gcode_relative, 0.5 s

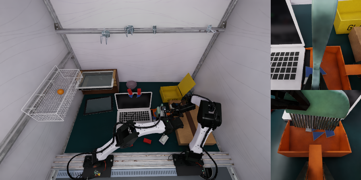R 319 -243 70, -3 80 -60, 100 4 1, 21. L 289 -143 111, 84 6 -54, 3 -100 -7, 11. Camera -134 52 890, 66 0 -75, -1 -100 0

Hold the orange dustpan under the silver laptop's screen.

T1 G91 G1 X-0.1 Y0.3 Z0.3 A0.1 B0.3 C-0.3 S0.0
T2 G91 G1 X-3.8 Y8.1 Z27.4 A-2.4 B-1.5 C0.4 S0.0
